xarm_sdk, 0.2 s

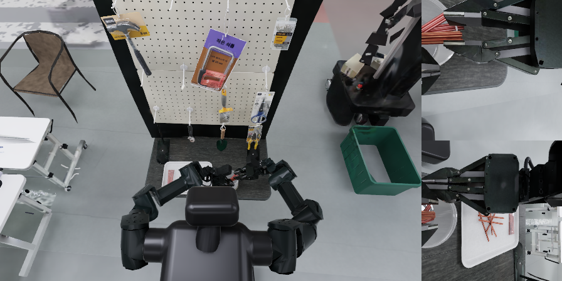R 464 -132 127, 1 82 -57, 100 -1 1, 24. L 422 -101 94, -1 -71 -71, -100 2 0, 4. Camera -160 -28 1394, 56 3 -83, 3 -100 -2
right.set_servo_cartesian([464.2, -132.3, 126.7, 179.5, -55.1, 89.8])
right.set_gripper_position(188)
left.set_servo_cartesian([422.2, -101.3, 94.0, -179.6, -45.1, -91.7])
left.set_gripper_position(31)

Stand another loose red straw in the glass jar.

right.set_servo_cartesian([463.0, -133.5, 128.8, 179.6, -55.0, 89.8])
right.set_gripper_position(193)
left.set_servo_cartesian([421.6, -101.5, 94.1, -179.6, -45.1, -91.7])
left.set_gripper_position(193)
